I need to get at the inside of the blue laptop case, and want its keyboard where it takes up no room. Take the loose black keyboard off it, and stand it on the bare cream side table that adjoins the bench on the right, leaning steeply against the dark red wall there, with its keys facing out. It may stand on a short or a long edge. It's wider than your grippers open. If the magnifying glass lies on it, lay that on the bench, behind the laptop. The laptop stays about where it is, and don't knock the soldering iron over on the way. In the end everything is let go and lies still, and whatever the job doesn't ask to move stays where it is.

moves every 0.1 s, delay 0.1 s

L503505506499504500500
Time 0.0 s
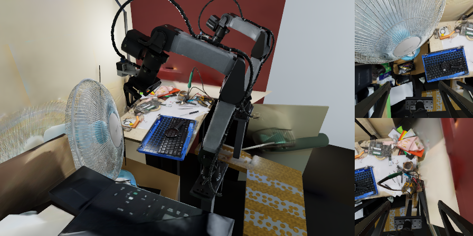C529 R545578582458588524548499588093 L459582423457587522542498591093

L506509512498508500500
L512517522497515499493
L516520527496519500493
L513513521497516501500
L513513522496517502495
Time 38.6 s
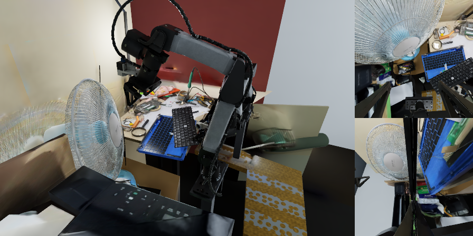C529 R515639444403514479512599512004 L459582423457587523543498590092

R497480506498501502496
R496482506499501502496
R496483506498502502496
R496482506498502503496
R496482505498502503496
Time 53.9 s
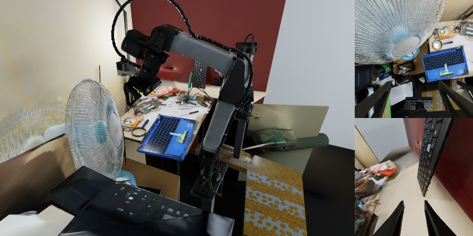C529 R562634628414524545550516585041 L459582423457587522543498590092

R500494493498506498500
R500500496497505498500
R500503497497503499500
R500503496498502499500
R499502496
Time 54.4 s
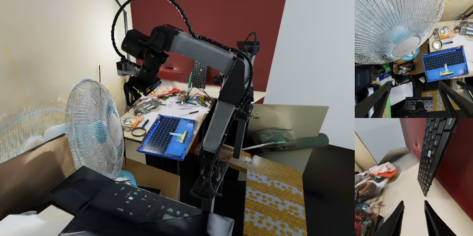C529 R562632627416525549553516583041 L459582423457587522543498590092

R499502496
R499500497
R499499498
hold
hold
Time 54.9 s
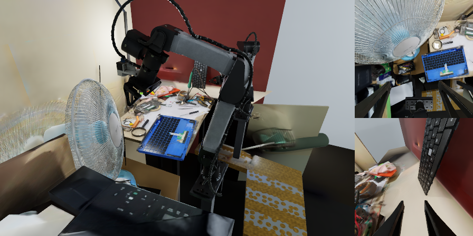C529 R562632626417526549554516582041 L459582423457587522543498590092

hold
hold
hold
hold
hold
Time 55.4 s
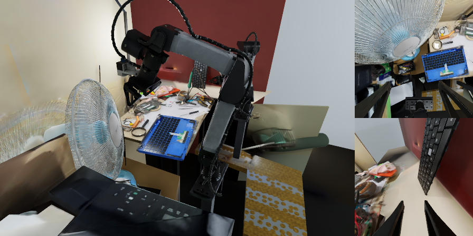C529 R562632626417526550554516582041 L459582423457587522543498590092

hold
hold
hold
hold
hold
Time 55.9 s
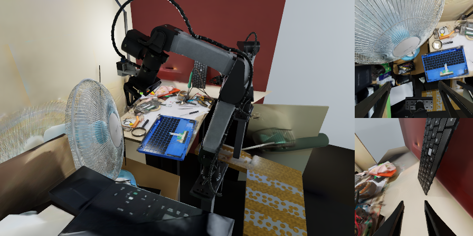C529 R562632626417526550554516582041 L459582423457587522543498590092

hold
hold
hold
hold
hold
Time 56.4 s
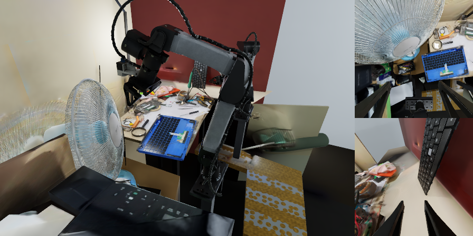C529 R562632626417526550554516582041 L459582423457587522543498590092

done
